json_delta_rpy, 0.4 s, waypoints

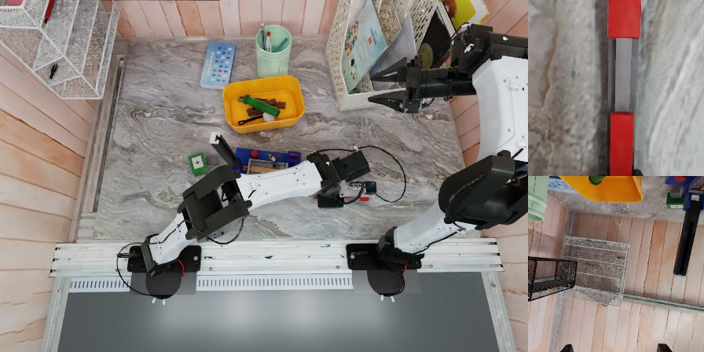R 351 -226 277, 20 89 -41, -98 15 -14, 47. L 169 -176 20, 0 -33 -94, -100 4 -1, 14. Camera -18 20 808, 30 1 -95, -1 -100 -1

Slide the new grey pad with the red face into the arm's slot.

{"right": {"position": {"x": -1.8, "y": 2.8, "z": 4.0}, "rotation": {"roll": 1.5, "pitch": 0.8, "yaw": -0.2}, "grip": 0.53}, "left": {"position": {"x": 27.9, "y": -10.0, "z": 38.6}, "rotation": {"roll": -6.7, "pitch": -12.0, "yaw": 0.6}, "grip": 0.00}}
